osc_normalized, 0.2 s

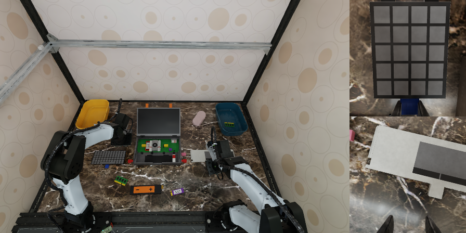R 235 -254 68, 41 12 -91, 26 -97 -1, 37. L 385 208 33, 31 3 -95, 2 -100 -2, 17. Camera -129 -50 875, 65 -2 -76, -1 -100 2

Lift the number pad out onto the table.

[0.000, 0.000, 0.000, 0.000, 0.000, 0.000, 0.18, 0.000, 0.000, 0.004, 0.000, 0.000, 0.000, 0.93]
